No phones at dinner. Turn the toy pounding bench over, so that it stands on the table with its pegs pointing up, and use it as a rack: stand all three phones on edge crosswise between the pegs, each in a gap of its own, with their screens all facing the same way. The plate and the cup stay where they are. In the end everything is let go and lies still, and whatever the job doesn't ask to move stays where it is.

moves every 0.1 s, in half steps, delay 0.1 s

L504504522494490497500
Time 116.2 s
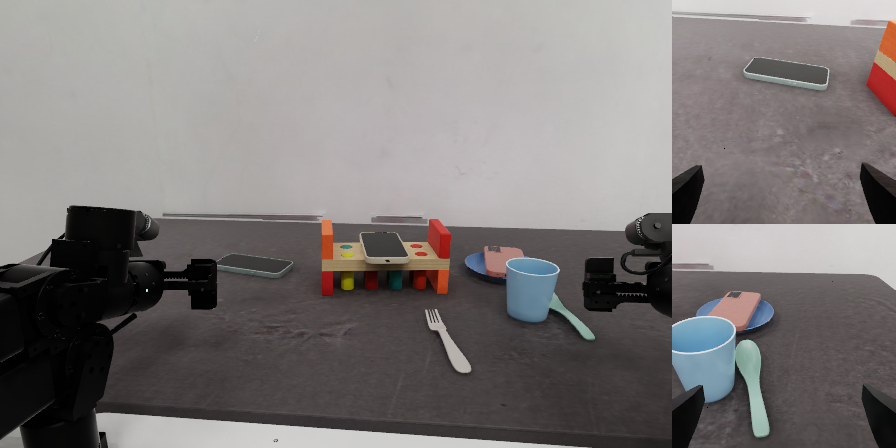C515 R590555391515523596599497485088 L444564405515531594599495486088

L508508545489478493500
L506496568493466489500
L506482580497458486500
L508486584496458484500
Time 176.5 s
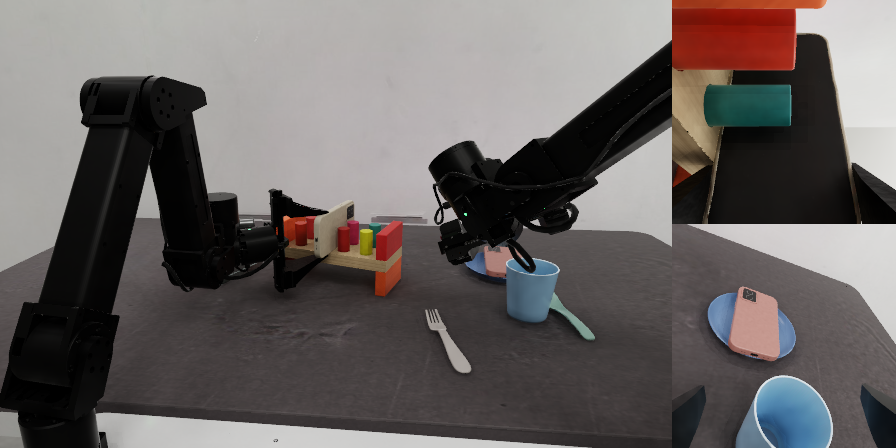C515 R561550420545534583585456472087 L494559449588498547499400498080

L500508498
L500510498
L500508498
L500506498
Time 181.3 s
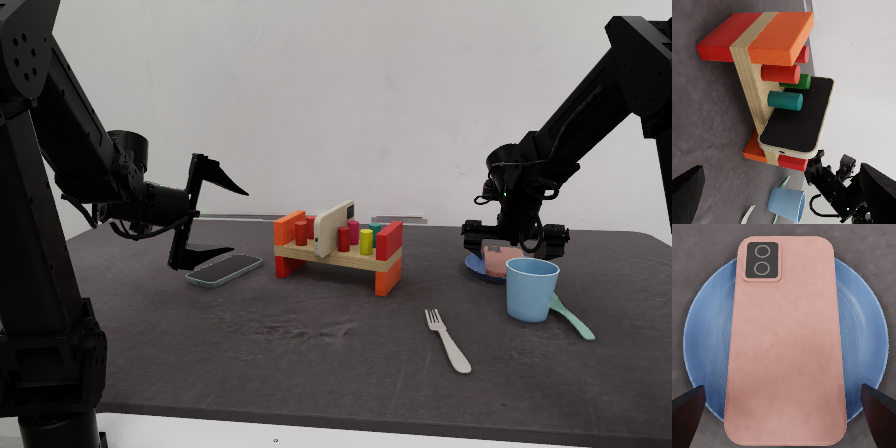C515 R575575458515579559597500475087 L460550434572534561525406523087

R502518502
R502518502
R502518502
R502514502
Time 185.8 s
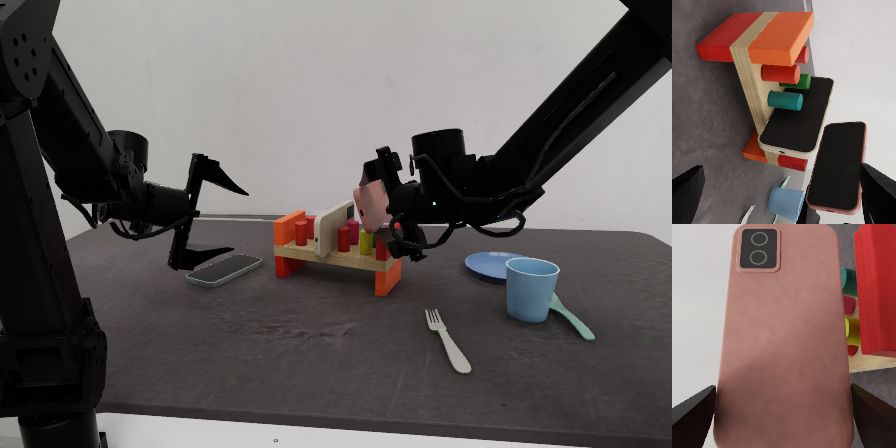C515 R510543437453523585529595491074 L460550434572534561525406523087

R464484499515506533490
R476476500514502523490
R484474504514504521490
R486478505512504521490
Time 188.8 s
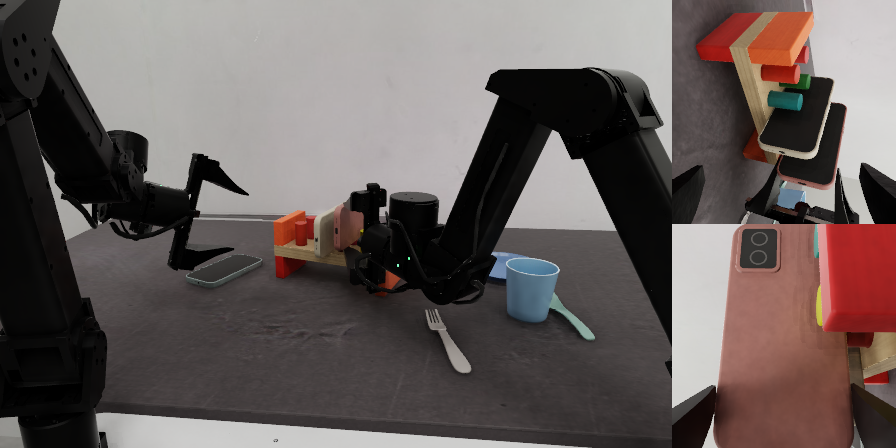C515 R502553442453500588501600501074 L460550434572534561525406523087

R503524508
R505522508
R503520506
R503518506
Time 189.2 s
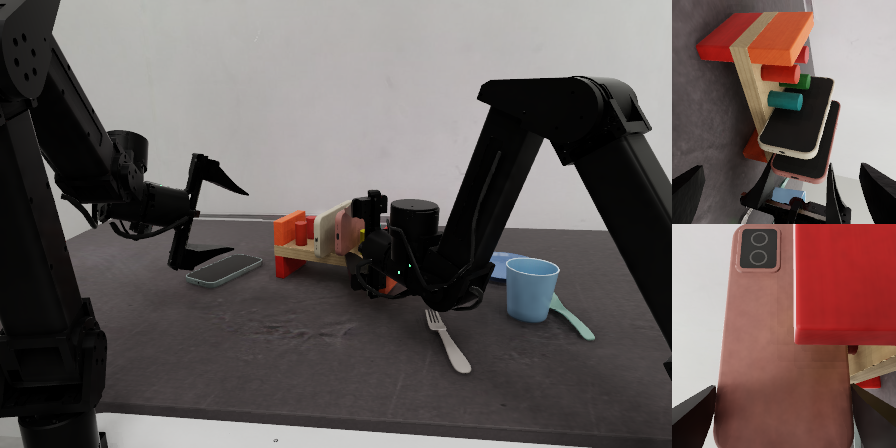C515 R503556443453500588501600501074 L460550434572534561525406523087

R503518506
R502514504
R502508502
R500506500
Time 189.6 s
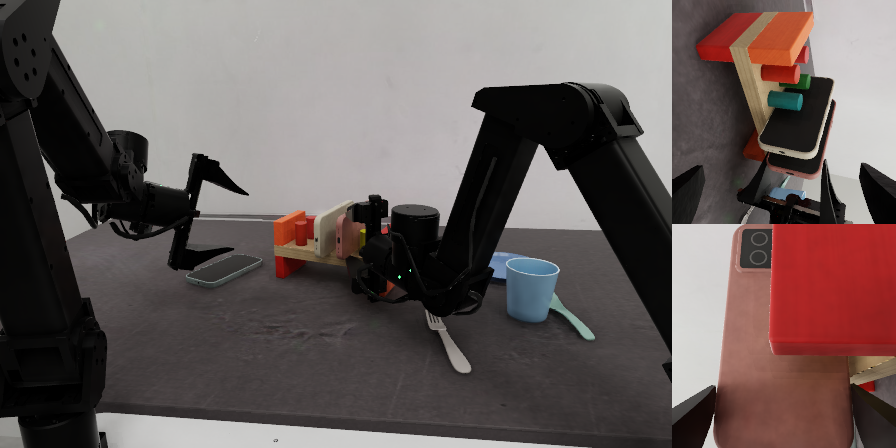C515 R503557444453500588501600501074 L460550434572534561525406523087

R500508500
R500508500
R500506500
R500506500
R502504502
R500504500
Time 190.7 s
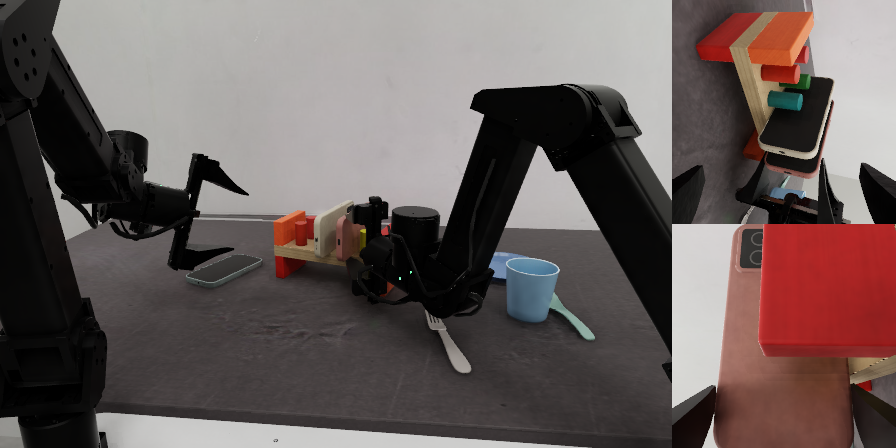C515 R503558444453500588501600501075 L460550434572534561525406523087

R500498500500502500512
R502510500
R502510500
R500510500
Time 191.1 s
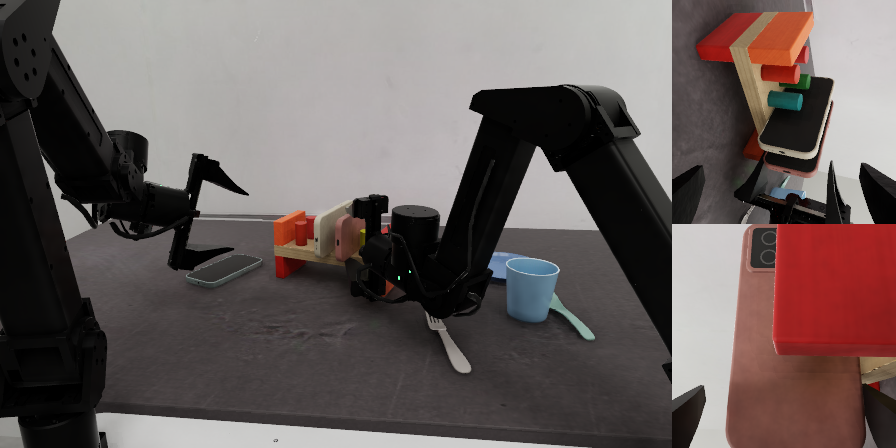C515 R503557444453498588500600502087 L460550434572534561525406523087

R500508500
R500506500
hold
hold
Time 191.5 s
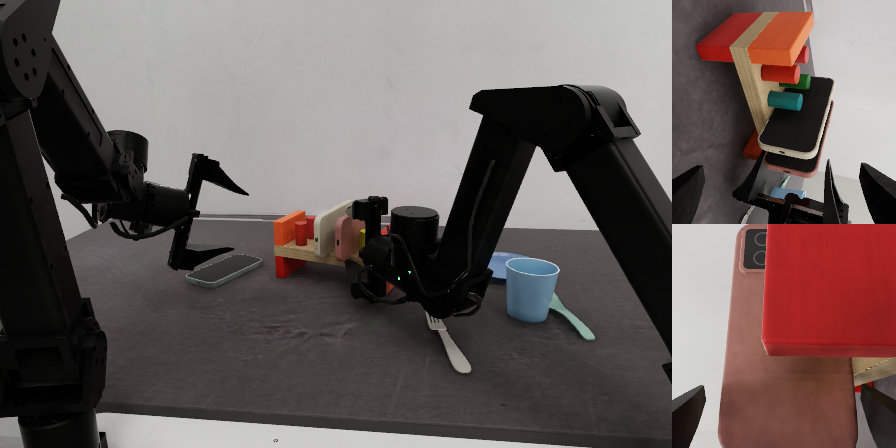C515 R503558444453499588501600501087 L460550434572534561525406523087

hold
R512502477 L493512509507506515500
R522502456 L484522518515510529500
R531498441 L480528520518512537500
R534494436 L480528518518514538500
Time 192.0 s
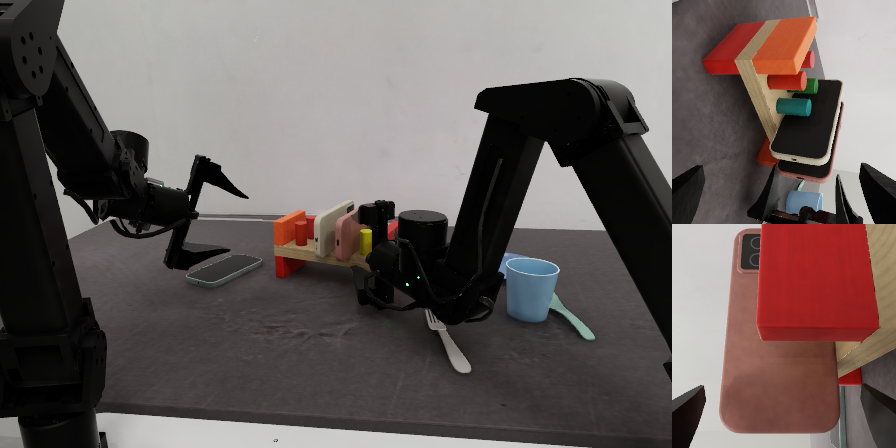C515 R507559437453501588502600500087 L458553436570540560539409515087

R526492455 L487520511515510527500
R524466478494504501500 L489520509512510523500
R527442487484508498500 L487520513514510525500
R529442489480510496500 L485520513514510525500
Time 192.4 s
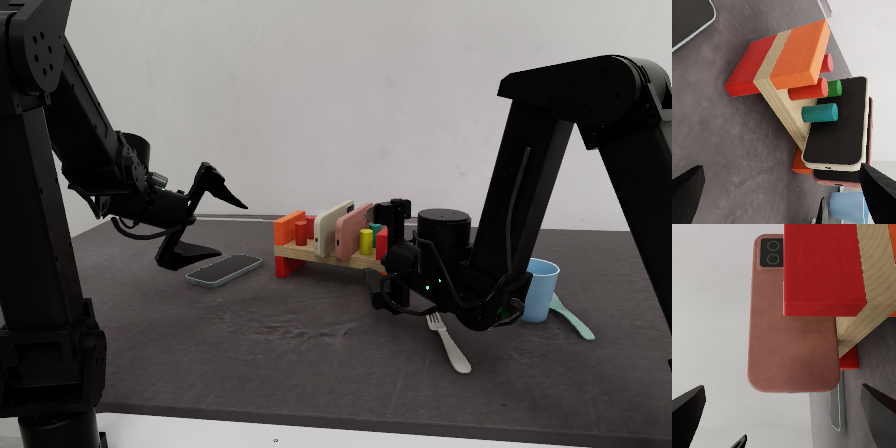C515 R511551431455502589501600498087 L455556439567546559554416504087

R547474487479514492500 L485520513514510525500
R563492484481516492500 L485518513514510525500
R573488487483520494500 L485518513515510527500
R577488489487520495500 L485518513515510527500
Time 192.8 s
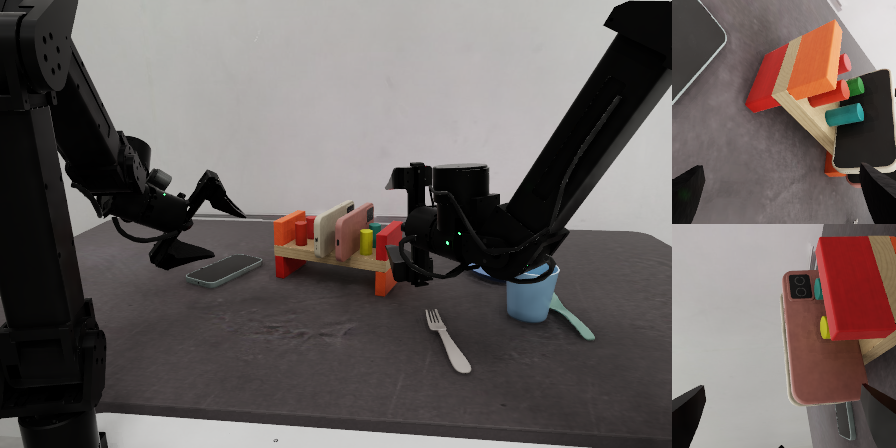C515 R520545428462512592504599489087 L453559441564549559565424494087

R579494486489520495500 L485520513515512527500
R579498484491518495500 L487520513514512525500
R577494485491518495500 L485520513515512527500
R577492485492518497500 L485520513515512527500
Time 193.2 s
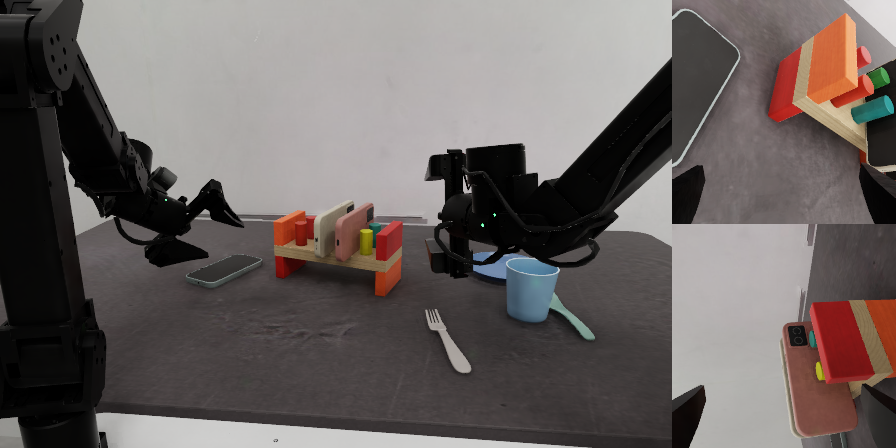C515 R536541425475518595505598482087 L450562444559554560576438481087

R569496485492516497500 L485518513514510525500
R569496485487514495500 L483522514515512527500
R573492485485512495500 L482522518517512531500
R557496487488508497500 L486516517514510525500
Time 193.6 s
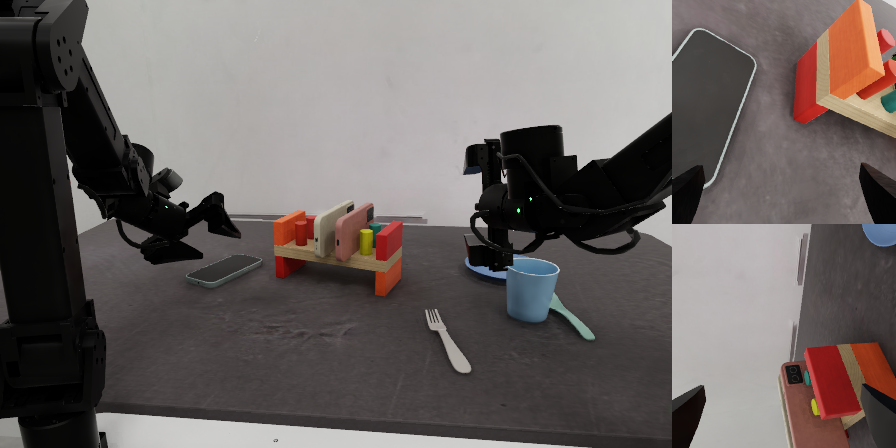C515 R550538422486524596505597476087 L447566447554558561584454470087

R553492487484506498500 L484516520517512527500
R555486487482504498500 L484520520517512527500
R547486487486502499500 L485518515514510523500
R521500492490500499500 L482520520516510525500
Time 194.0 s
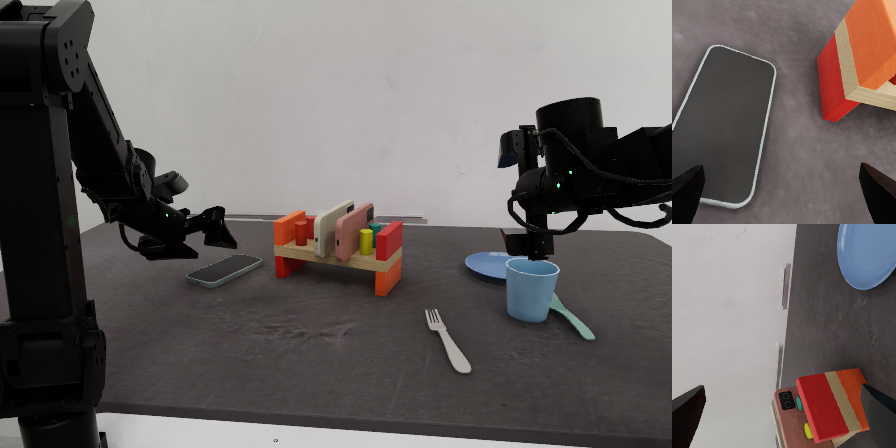C515 R561536420490533594505594467087 L444569450549561562587470461087

R504502498 L480520522517512527500
L482520520514510525500
R500494500 L486516517512508519500
R500494500 L487514515509506515500
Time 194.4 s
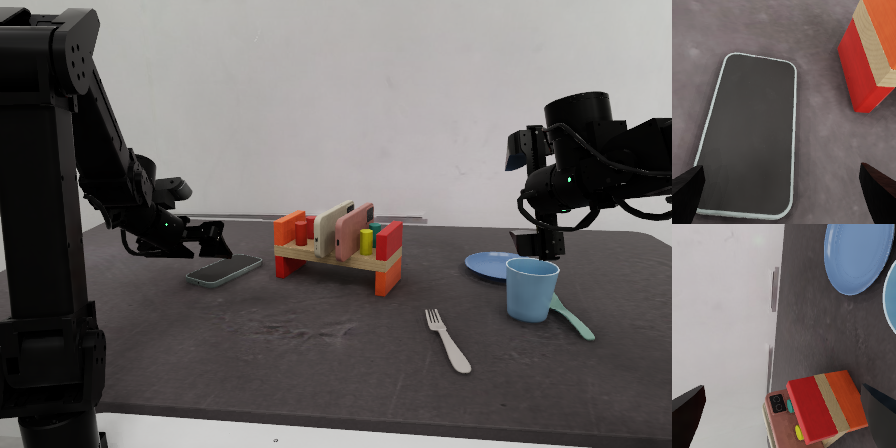C515 R561537420489536593506593465087 L441573454544562565587487453087

R500494502 L487512513509506511500
R500494502 L489510511507504511500
R500496500 L491512511507504509500
L493512511507504509500
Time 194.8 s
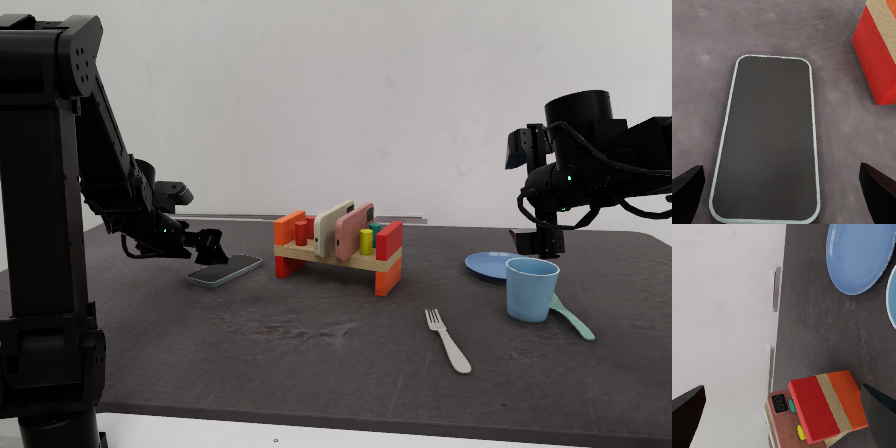C515 R561536420489535593506594465087 L439574456541562567587496450087

L493512509505504510500
L494506505503502506500
L496504502
hold
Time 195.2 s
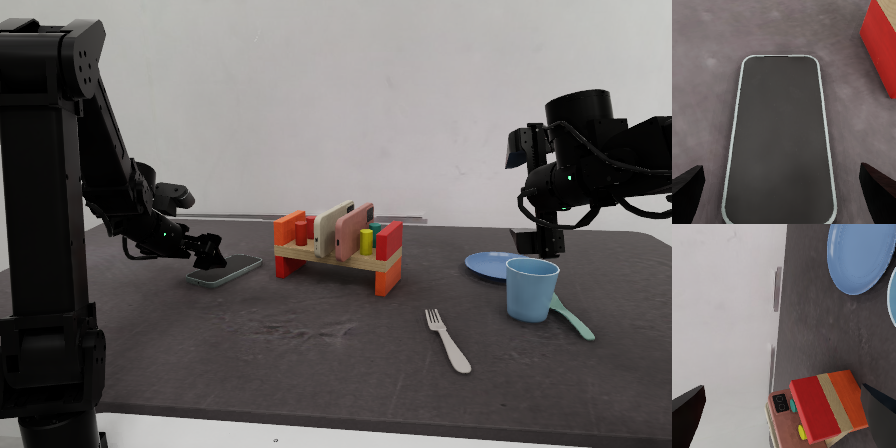C515 R561536420489535593505594465087 L438575457540562567586501448087

hold
hold
hold
hold
hold
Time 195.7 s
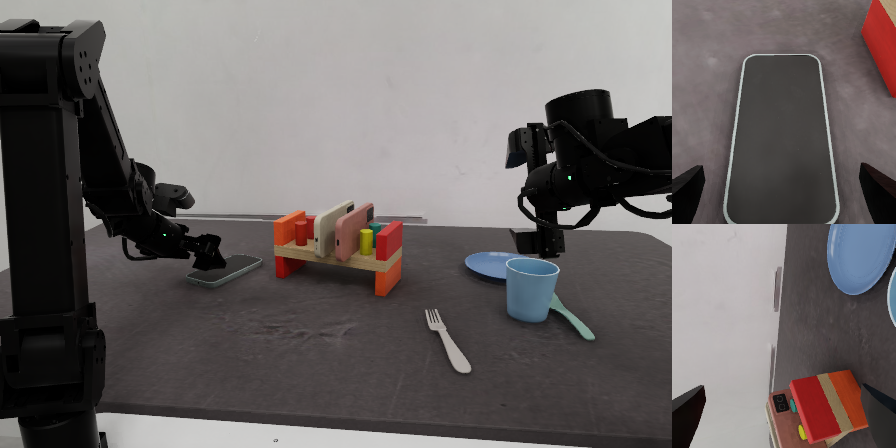C515 R561536420489535593505594465087 L438576457540562567586501448087

hold
L502514502
L503526506
L503528506
L504522504
L506518503
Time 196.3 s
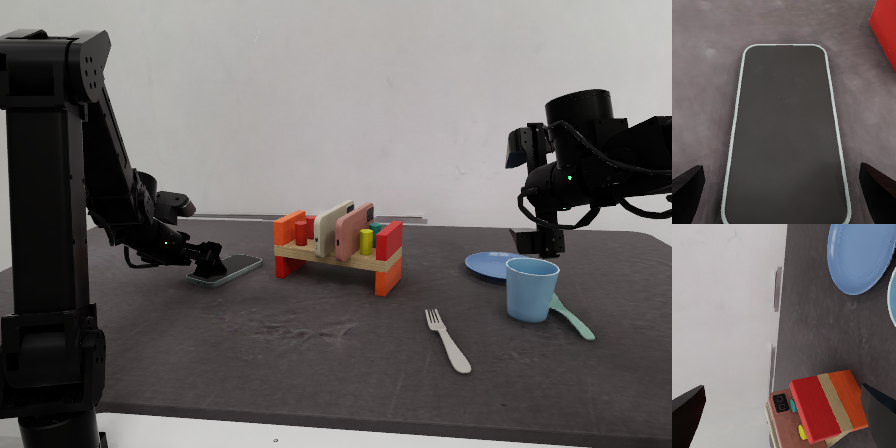C515 R561536420489535593505594465087 L438580458540562567586501448087

L506516503
L504516502
L504516502
L504518502
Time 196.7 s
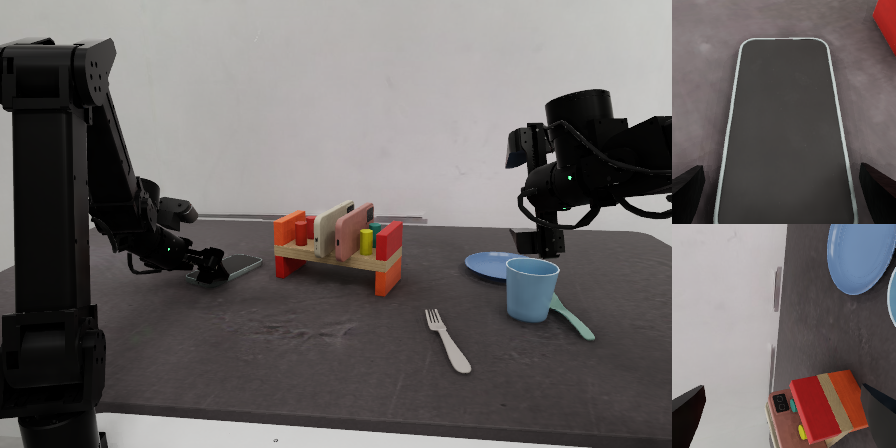C515 R561536420489535593505594465087 L438582459540562568586501448087

L504512500
L502506498
hold
L502504498
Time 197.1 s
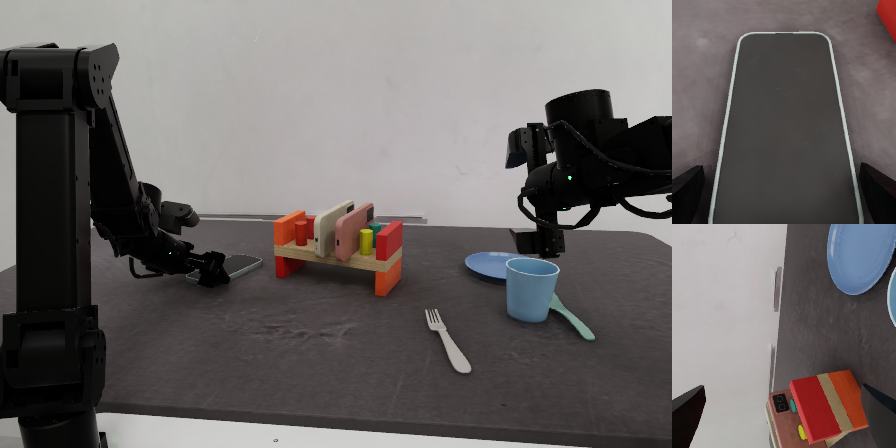C515 R561536420489535593505594465087 L439584460540562568586501448087

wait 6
L500500500500500500460
L500500500502500500460
L500500500502500500460
L500498500500500500460
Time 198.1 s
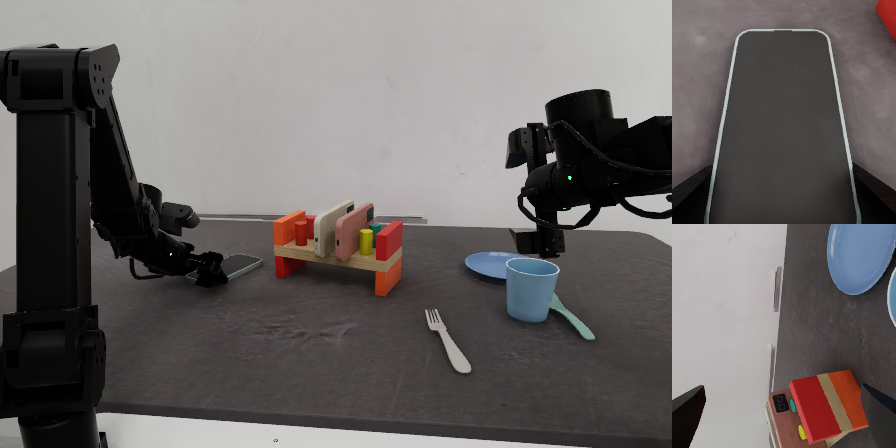C515 R561536420489535593505594465087 L439584459540562568586501449074

L500500500500500500460
L500476500
L500452500
L512422501495502488490
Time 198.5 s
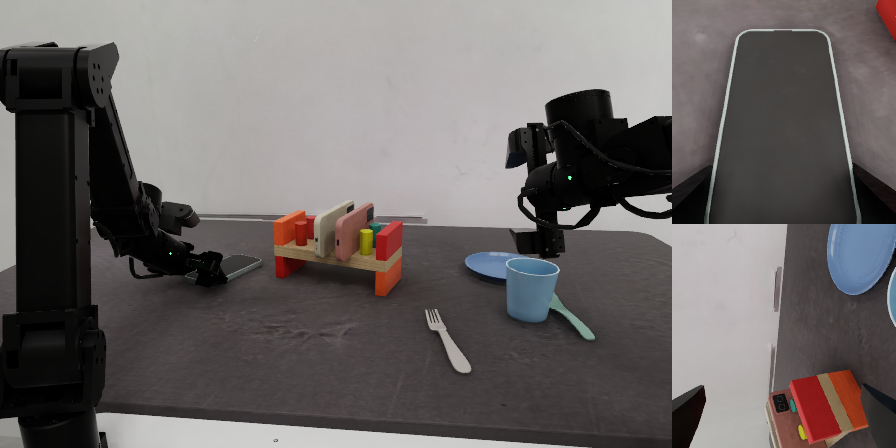C515 R561536420489535593505594465087 L439583459540563567586500449074

L523402506494502474490
L534404503488502463490
L540414496484502455490
L540422494482500454490
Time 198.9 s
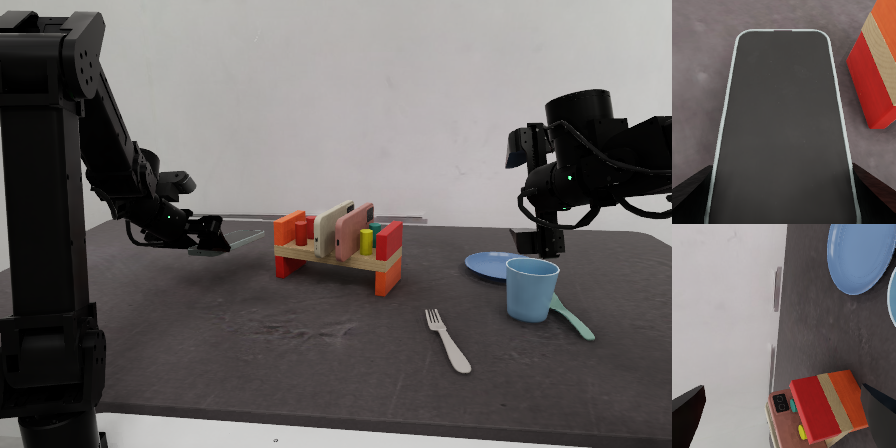C515 R561536420489535593505594465087 L442569459547562563586484451074

L540420496484500455490
L540422496486500455490
L542424494485502453490
L545428492485502453490
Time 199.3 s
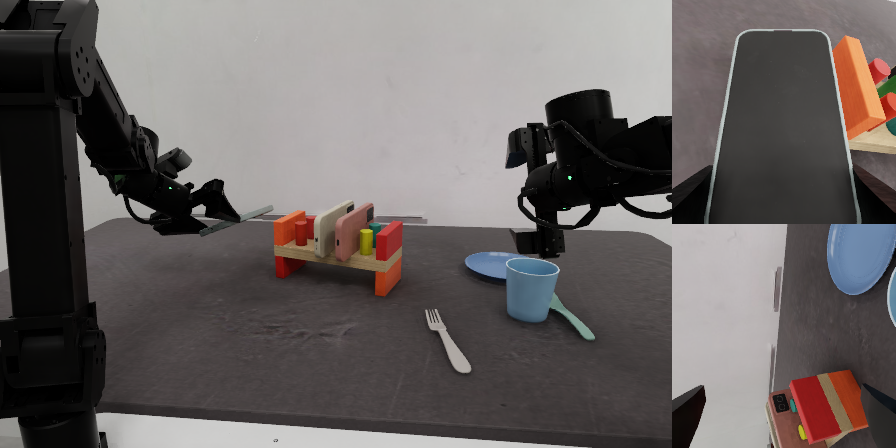C515 R561536420489535593505594465087 L448558458561556556579456458074

L547430489485502453490
L551434487488502455490
L549436487490502455490
L551444483490502455490
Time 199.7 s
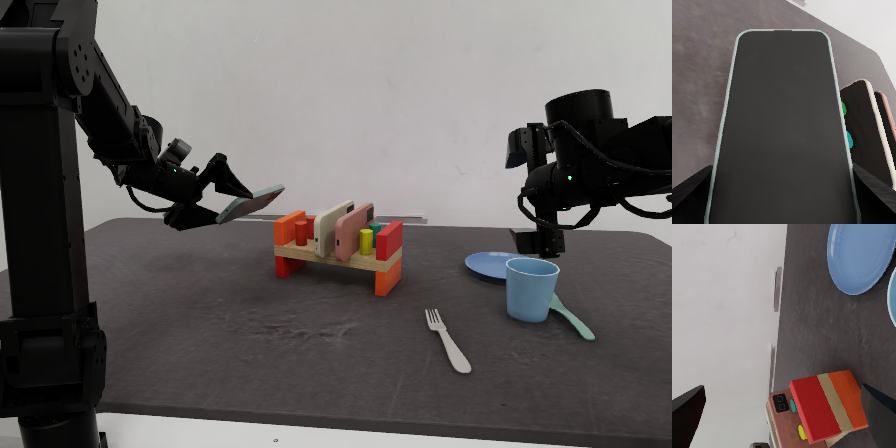C515 R561536420489535593505594465087 L457549456574543551563430468074

L550450481489500453490
L552454479489502453490
L550456481492502455490
L548462479490502457490
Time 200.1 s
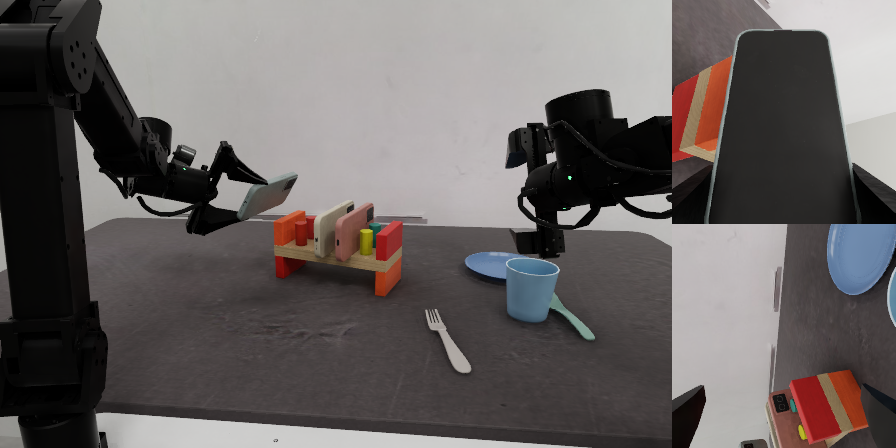C515 R561536420489535593505594465087 L466545452583528549542411480074

L548468479490502457490
L542478480490502461490
L537484482493504467490
L527488485495504472490
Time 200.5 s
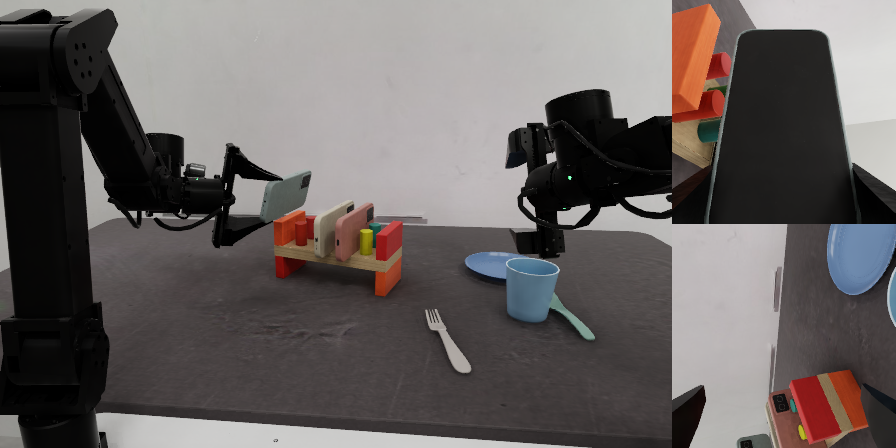C515 R561536420489535593505594465087 L473545448587514548522403490074

L515482493502502484490
L513482493503502488490
L513486493503502488490
L513492493501502488490
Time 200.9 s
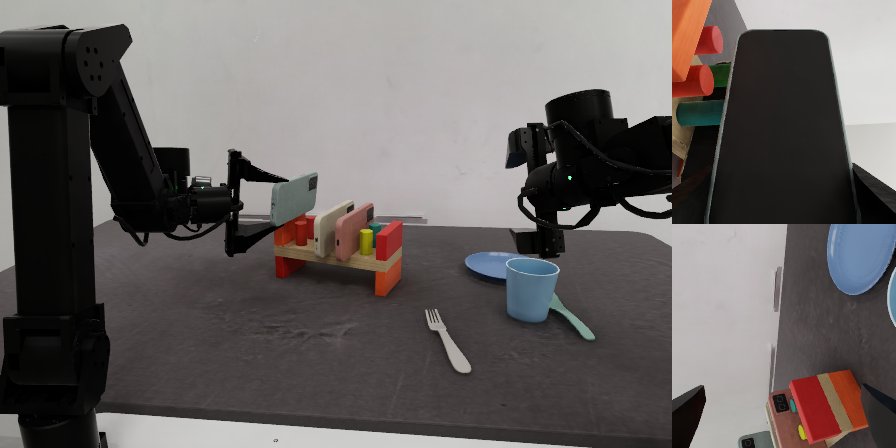C515 R561536420489535593505594465087 L477546446588507546509400497074

L510490495503500488490
L510488497503500490490
L512490495503500490490
L510488495503500490490
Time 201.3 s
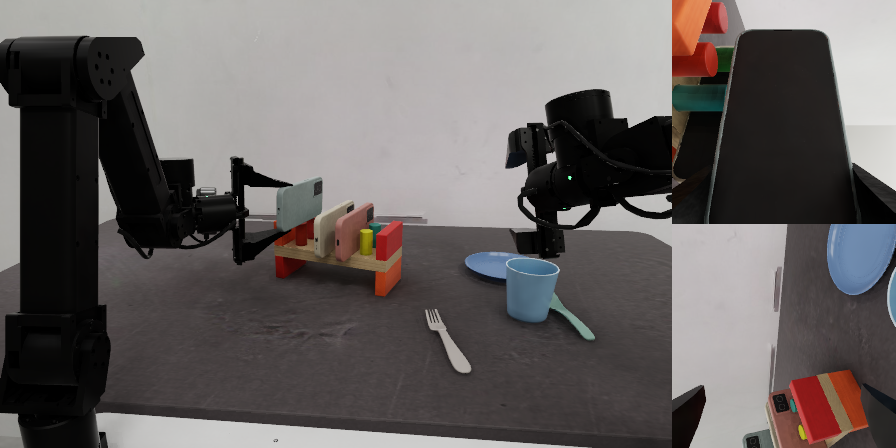C515 R561536420489535593505594465087 L480547444589502545502400501074

L504486500505498493490
L500484502508498497490
L498484502510498499490
L500486502508500501490
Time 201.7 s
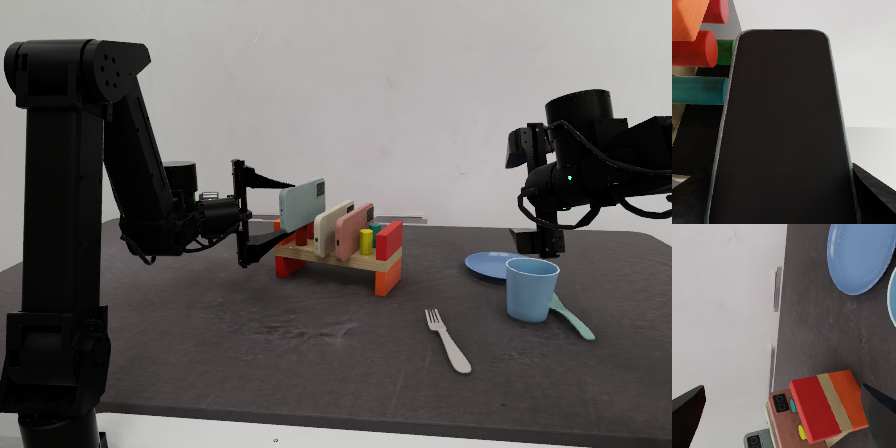C515 R561536420489535593505594465087 L480547444589500546499400502074

L500486502508500501490
L500486502508500501490
L500486502508500499490
L500490500508500499490
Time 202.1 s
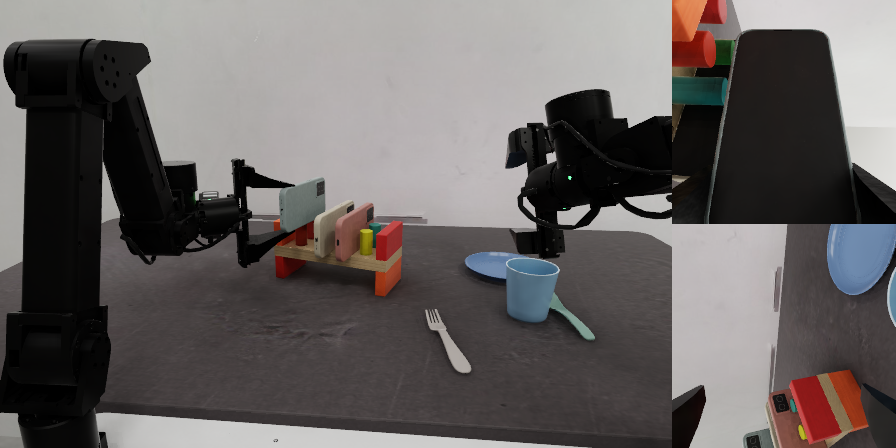C515 R561536420489535593505594465087 L480547444589500546500400500074

L498494500
hold
hold
hold
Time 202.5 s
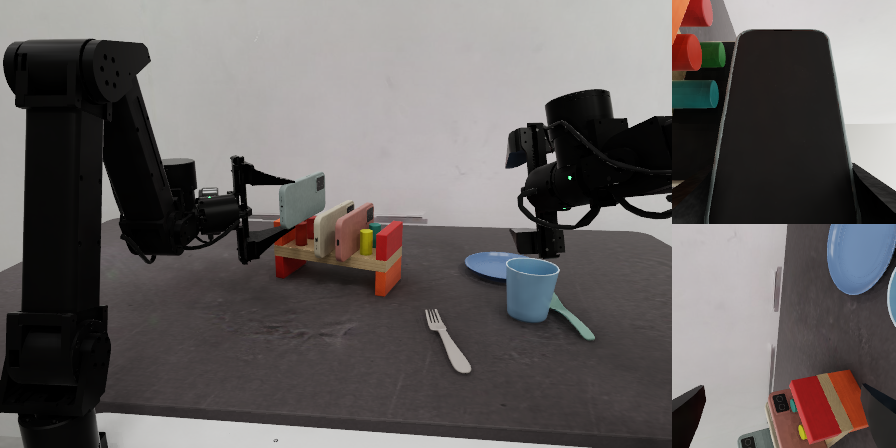C515 R561536420489535593505594465087 L480546444589499546499400498074

L503508514
L509516527
L513528529
L513534527
L507522515
